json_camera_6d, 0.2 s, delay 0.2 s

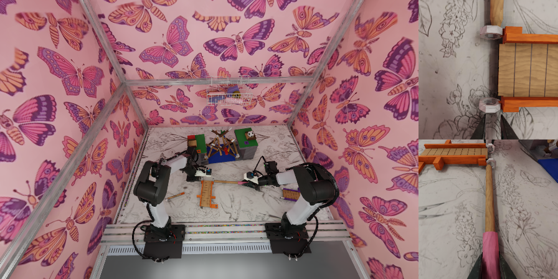R 209 264 909, -85 25 46, 9 -81 59, 17. L -65 244 924, 37 62 69, -9 76 -64, 15. Camera 886, -1 -64 -77
{"right": {"position": [0.209, 0.264, 0.909], "rotation": [-0.519, -0.539, -0.663, 0.087, -0.805, 0.586], "gripper": 0.017}, "left": {"position": [-0.065, 0.244, 0.924], "rotation": [0.926, -0.175, -0.334, -0.087, 0.763, -0.640], "gripper": 0.015}}

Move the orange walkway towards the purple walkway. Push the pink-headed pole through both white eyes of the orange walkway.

{"right": {"position": [0.208, 0.258, 0.908], "rotation": [-0.508, -0.531, -0.678, 0.084, -0.814, 0.575], "gripper": 0.000}, "left": {"position": [-0.067, 0.242, 0.925], "rotation": [0.932, -0.171, -0.320, -0.079, 0.766, -0.638], "gripper": 0.015}}
